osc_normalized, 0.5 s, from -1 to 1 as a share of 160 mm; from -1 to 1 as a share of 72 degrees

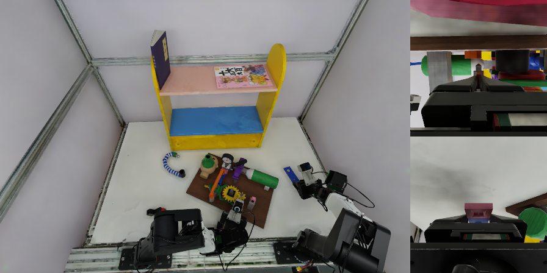R 272 -376 55, 68 17 -71, -25 97 0, 34. L 178 -78 51, 87 -41 -25, 43 90 2, 4. Camera -118 62 877, 65 -1 -76, -3 -100 -2

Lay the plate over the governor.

[0.000, 0.000, 0.000, 0.000, 0.000, 0.000, 0.54, -0.002, 0.002, -0.074, -0.002, 0.001, 0.000, 1.00]
